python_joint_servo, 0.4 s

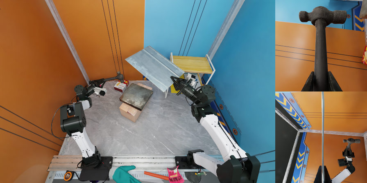R joints 6 66 56 24 -36 99, 354 -161 432, 71 68 19, 13 14 -98, 2. L joints 16 113 64 64 61 71, 501 296 270, 69 -71 13, 2 -16 -99, 21. Camera -108 28 879, 63 1 -77, 0 -100 -1
right.servo_j([0.111, 1.152, 0.969, 0.423, -0.629, 1.730])
right.gripper.move(0.002)
left.servo_j([0.285, 1.968, 1.123, 1.117, 1.063, 1.232])
left.gripper.move(0.021)

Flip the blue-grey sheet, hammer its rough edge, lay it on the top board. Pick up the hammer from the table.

right.servo_j([0.026, 1.201, 1.009, 0.369, -0.398, 1.672])
right.gripper.move(0.000)
left.gripper.move(0.000)
